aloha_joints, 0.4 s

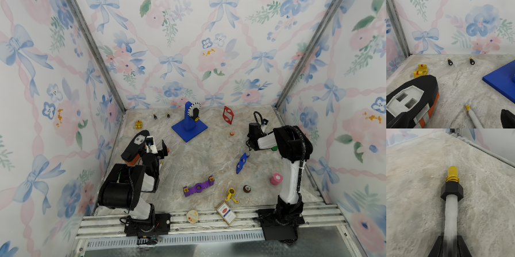R joints 6 125 58 31 39 25, 497 -359 17, 69 -55 -47, -63 -77 -1, 13. L joints -7 89 10 71 -14 1, 359 300 131, 98 11 -14, 11 -99 -2, 93. Camera -123 113 859, 62 -3 -78, -5 -100 1
[-0.117, 1.555, 0.178, 1.238, -0.243, 0.010, 1.00, 0.104, 2.187, 1.013, 0.541, 0.676, 0.443, 0.14]

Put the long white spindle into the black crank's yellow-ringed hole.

[-0.117, 1.555, 0.178, 1.238, -0.243, 0.010, 1.00, 0.167, 1.897, 0.922, 0.332, 0.605, 0.394, 0.00]
